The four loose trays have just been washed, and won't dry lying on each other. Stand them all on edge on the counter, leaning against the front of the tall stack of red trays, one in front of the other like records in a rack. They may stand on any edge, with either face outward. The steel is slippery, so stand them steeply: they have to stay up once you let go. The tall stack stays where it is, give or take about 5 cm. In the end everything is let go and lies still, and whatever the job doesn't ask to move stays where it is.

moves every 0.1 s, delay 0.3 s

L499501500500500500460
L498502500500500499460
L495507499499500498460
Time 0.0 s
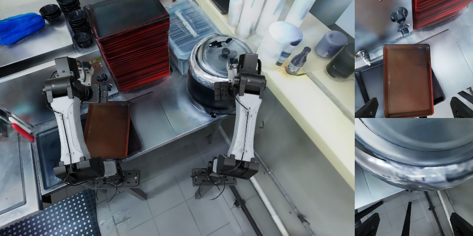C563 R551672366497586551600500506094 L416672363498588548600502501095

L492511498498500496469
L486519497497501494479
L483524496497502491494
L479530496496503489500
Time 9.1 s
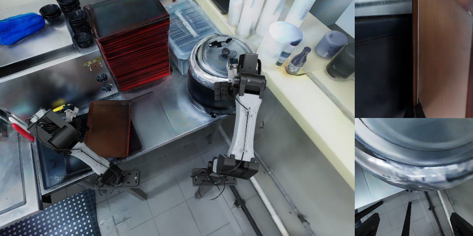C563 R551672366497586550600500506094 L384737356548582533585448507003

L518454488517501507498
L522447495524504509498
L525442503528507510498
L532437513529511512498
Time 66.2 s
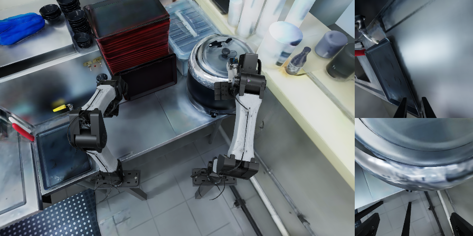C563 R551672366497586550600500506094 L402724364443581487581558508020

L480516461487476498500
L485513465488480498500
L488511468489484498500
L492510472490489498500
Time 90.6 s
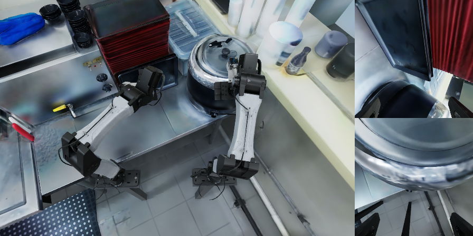C563 R551672366497586550600500506094 L468680387495559580497420559089

done
